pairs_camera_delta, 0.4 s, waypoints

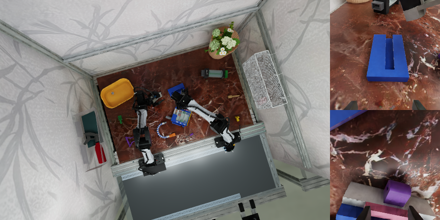R 138 -28 1330, 3 12 99, 100 -2 -3, 41. L -24 -104 1319, 84 -37 40, 43 90 -6, 58. Camera 1378, 0 -5 -100

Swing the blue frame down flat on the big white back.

R: position x=-10 y=-17 z=-1 rotation rx=+3.4 ry=-2.3 rz=+1.1 grip=+1 | L: position x=+0 y=+0 z=+0 rotation rx=+0.3 ry=-0.3 rz=+0.6
